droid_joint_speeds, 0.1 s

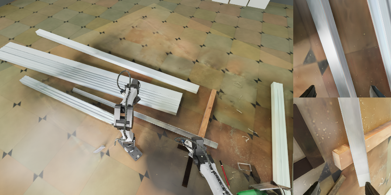R joints 50 91 60 -26 18 -53, 295 -33 103, 57 19 -80, 80 7 59, 61. L joints 39 87 68 -64 -10 -55, 205 503 115, -2 21 -98, 100 8 0, 72. Camera -164 -40 1095, 41 42 -81, 72 -70 0

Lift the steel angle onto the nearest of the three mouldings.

[0.05, 0.28, -0.04, 0.54, -0.06, -0.33, 0.36, 0.17, 0.15, -0.06, 0.16, 0.04, -0.23, 0.24]
